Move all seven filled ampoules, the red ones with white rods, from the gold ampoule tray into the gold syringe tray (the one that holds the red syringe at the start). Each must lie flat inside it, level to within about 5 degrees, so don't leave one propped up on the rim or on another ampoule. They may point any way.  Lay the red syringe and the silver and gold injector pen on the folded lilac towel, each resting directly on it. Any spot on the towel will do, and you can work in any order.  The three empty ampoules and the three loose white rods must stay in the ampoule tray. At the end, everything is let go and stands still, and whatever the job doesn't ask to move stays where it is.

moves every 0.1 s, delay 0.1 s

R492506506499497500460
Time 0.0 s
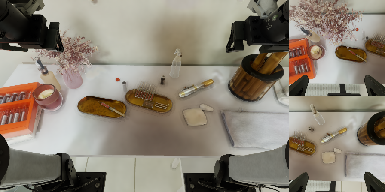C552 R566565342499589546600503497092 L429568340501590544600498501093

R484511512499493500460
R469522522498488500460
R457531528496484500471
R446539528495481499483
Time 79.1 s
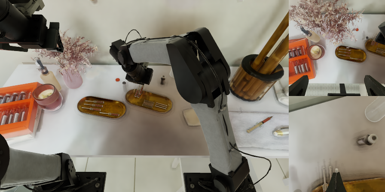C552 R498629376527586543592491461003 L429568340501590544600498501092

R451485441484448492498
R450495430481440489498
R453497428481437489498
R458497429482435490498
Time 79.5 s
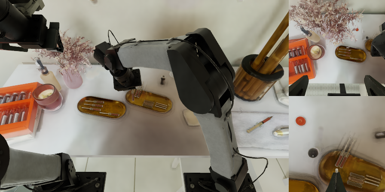C552 R483627360515590540598480509003 L429568340501590544600498501092

R460496432483434491498
R459498443486434495498
R459501452489433498498
R459503474494439503498
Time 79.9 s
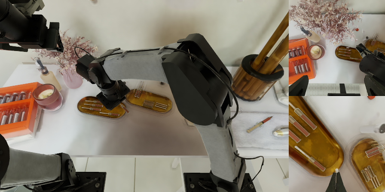C552 R468629339500596529565478572003 L429568340501590544600498501092

R460505491498444506498
R470511500500456506498
R477519503499465503498
R490523500497477500498
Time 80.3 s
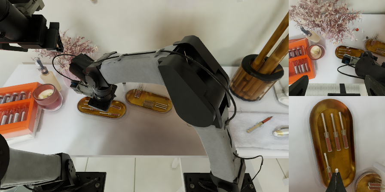C552 R458630339482594528532479592003 L429568340501590544600498501092

R497522496495486498498
R497514494496491500498
R496511493496494501498
R497509494496495501498
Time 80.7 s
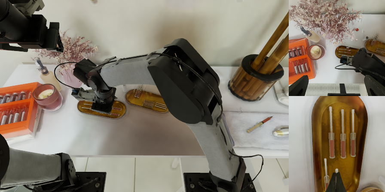C552 R458637339483596524519479596003 L429568340501590544600498501092

R498510493495496501498
R497508494496496501498
R497504494496497502498
R496502495497497502498
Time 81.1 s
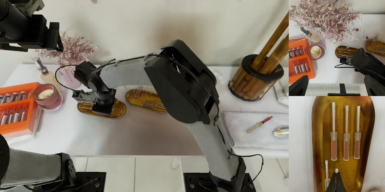C552 R459639339484596523518480596003 L429568340501590544600498501092

R496501495497497503498
R496500495497497503498
R496501495497497503498
R497501496497497502498
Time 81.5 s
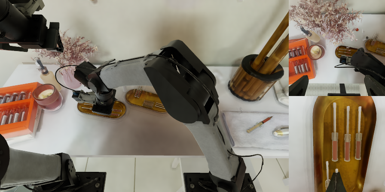C552 R458639338483596521518482597003 L429568340501590544600498501092

R499501497498498501498
R501501498
hold
R502501500
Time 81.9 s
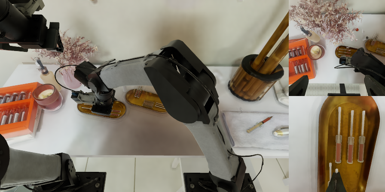C552 R458639338481596520516483597003 L429568340501590544600498501092

R502501500
hold
hold
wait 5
R500499500500500500514
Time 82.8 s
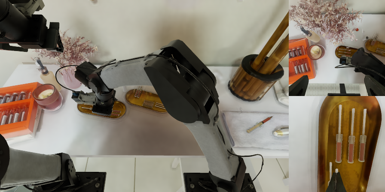C552 R458639338481596519516484597003 L429568340501590544600498501092

R500499500500500500507
hold
hold
hold
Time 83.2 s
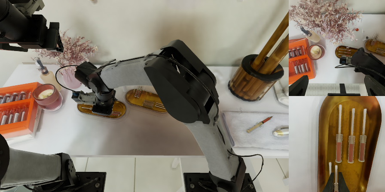C552 R458639338481596519516484597008 L429568340501590544600498501092

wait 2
R498490501502500502500
R496480503503500504500
R495470503504500506500
R493459505506500508500
R507464502505510504500
R522475498502520499500
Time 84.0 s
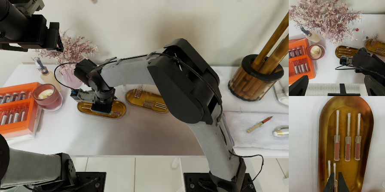C552 R457635338479595521517482597008 L429568340501590544600498501092

R541490505502536495500
R549498516505549494500
R549494535512558499500
R547487550518563503500
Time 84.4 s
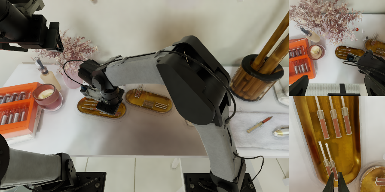C552 R470636340496596527550479584008 L429568340501590544600498501092

R544481558523563508500
R542478561527563511500
R540478558529561513500
R540480555531559514500
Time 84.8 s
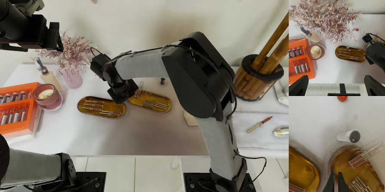C552 R483632358512589544589470535008 L429568340501590544600498501092

R537483548530554514500
R535486541529549514500
R528491532526541512500
R523494525524535510500
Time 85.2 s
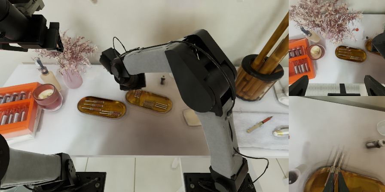C552 R492629371525579556597479487008 L429568340501590544600498501092

R515502517517525506500
R510507513512517503500
R505508510508511501500
R503506508506507500500
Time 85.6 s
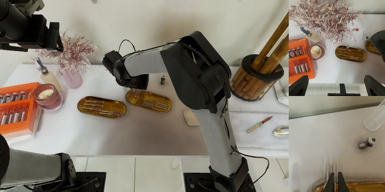C552 R497631375533573559592487463008 L429568340501590544600498501092

R501501508505505499500
R501497508505504499500
R500495508505503500500
R500494507505503500500
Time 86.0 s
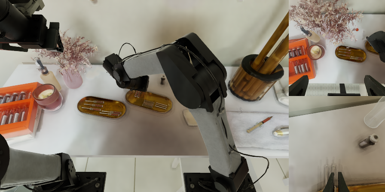C552 R497634375535573559591487461008 L429568340501590544600498501092

R500495507505503500500
R500495507505503500500
R500495506504502500500
R500497504503502500500
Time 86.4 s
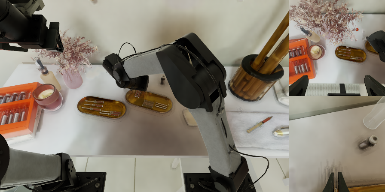C552 R497633376536571560591488460008 L429568340501590544600498501092

R500498502
hold
hold
hold
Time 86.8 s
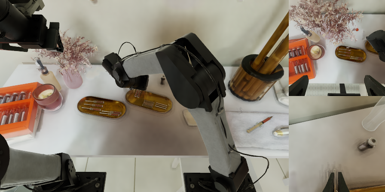C552 R497632377537570561590489458008 L429568340501590544600498501092

R499503500
R499505501501501501500
R499508501
R500510499499501500500
R502510498
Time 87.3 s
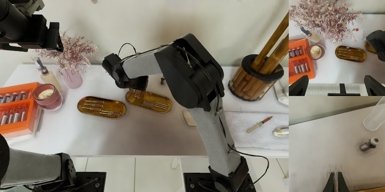C552 R497634377537570562590491457008 L429568340501590544600498501092

R502510498498500499500
R501506498
R501503498
R501502498
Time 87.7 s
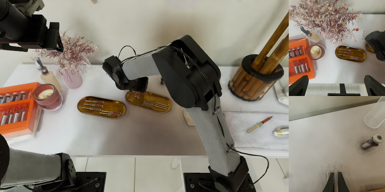C552 R497636377538570561590489457008 L429568340501590544600498501092

R501502498
R501502498
R501502498
R501502498
R501502498
R501502498
R501502498
R501502498
R501502498
R501502499
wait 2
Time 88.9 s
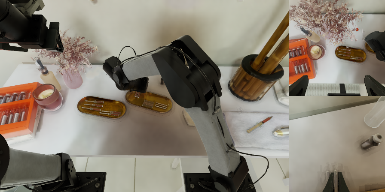C552 R497636377538570560589489457008 L429568340501590544600498501092

hold
R500500500499500500492
R500500500500500500492
hold
hold
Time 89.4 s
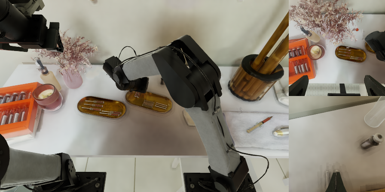C552 R497636377538570560589489457003 L429568340501590544600498501092

hold
R498489501502500501498
R497478503504500503498
R496466504506500505498
R494455505508500507498
R486453498501490506498
R479459489494479503498
R470474473483462498498
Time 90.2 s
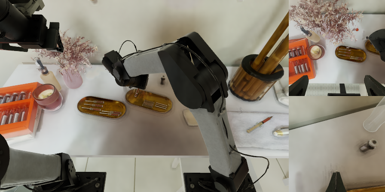C552 R495627377531571563592494461003 L429568340501590544600498501092

R463488461476450493498
R457498451473441492498
R452503443473435492498
R451505438476432495498
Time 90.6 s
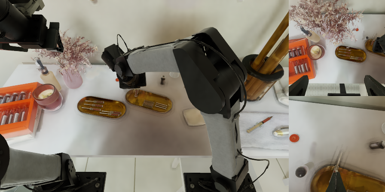C552 R487629365509586551598483511003 L429568340501590544600498501092

R451504437478430498498
R449503441483429504498
R447502445486428509498
R446499460494434515498
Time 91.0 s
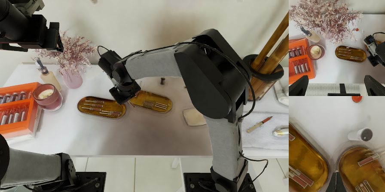C552 R475634348484595527571492570003 L429568340501590544600498501092

R444498472499439521498
R451499484503452519498
R460504491504462516498
R475510492501475509498
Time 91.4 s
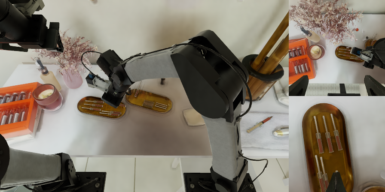C552 R461634344455588515530499595003 L429568340501590544600498501092

R486510493499484505498
R491508495498490503498
R492506497498494502498
R492505498498495502498
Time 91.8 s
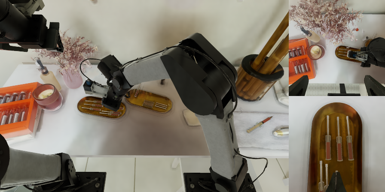C552 R460639342454588509520501598003 L429568340501590544600498501092

R492503498499496502498
R492499499499496503498
R492497500500496503498
R492497500500497503498
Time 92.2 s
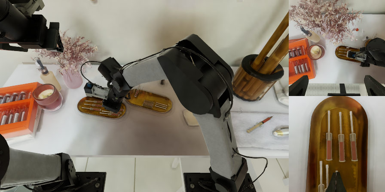C552 R460640342454589508520502598003 L429568340501590544600498501092

R492497500500497503498
R492497500500497503498
R492497500500497503498
R493497500500497502498
R495497500
R496497500
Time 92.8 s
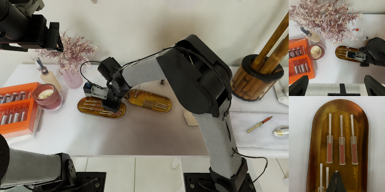C552 R459640342452588507517502598003 L429568340501590544600498501092

R498497499
R499498499
hold
hold
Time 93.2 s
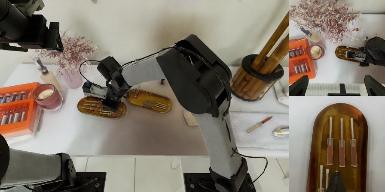C552 R458640342452587507517502599002 L429568340501590544600498501092

R500499499499500500514
R500499500500500500507
hold
hold
